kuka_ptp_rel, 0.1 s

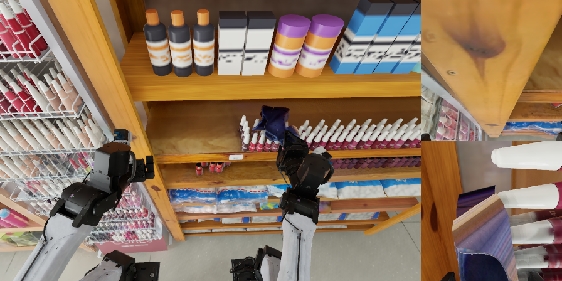R joints -25 49 39 5 -25 90, 327 -302 309, 100 0 -9, -9 5 -100, 56. L joints -23 52 64 -49 -19 -14, 274 176 294, 82 2 -57, 2 -100 -1, 95. Camera -98 -46 836, 63 -2 -78, -3 -100 0

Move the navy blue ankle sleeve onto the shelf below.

R: GRIP(14.7)
